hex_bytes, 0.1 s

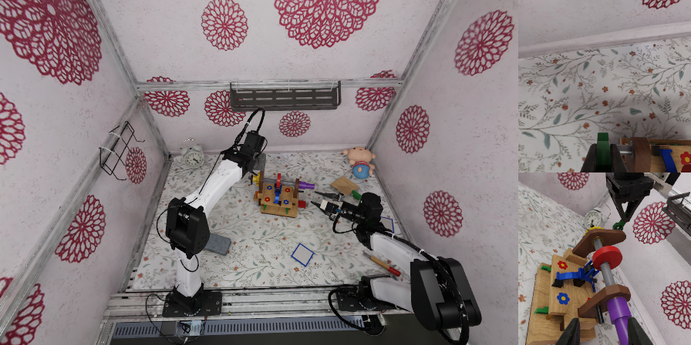R 207 683 444, -83 12 54, 35 -64 68, 34. L -26 651 615, 11 70 71, 99 0 -15, 10. Camera 891, -1 77 64, 100 1 0

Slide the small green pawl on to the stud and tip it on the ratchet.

800800800800800800A5F8047FE7FD800800800FFF
